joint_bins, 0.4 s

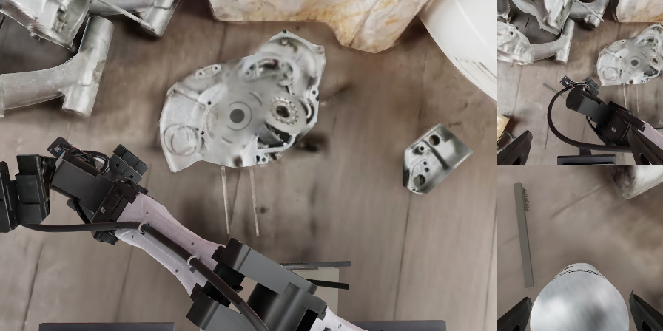R joints 60 146 108 -24 6 9, 308 268 57, 32 37 -87, 76 -65 1, 91. L joints 12 78 99 -85 7 10, 276 266 413, 46 -3 -89, -1 -100 3, 92. Camera 208 15 876, 15 -2 -99, 0 -100 2

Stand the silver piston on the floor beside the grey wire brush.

129 99 109 117 129 129 255 128 128 128 128 128 128 255
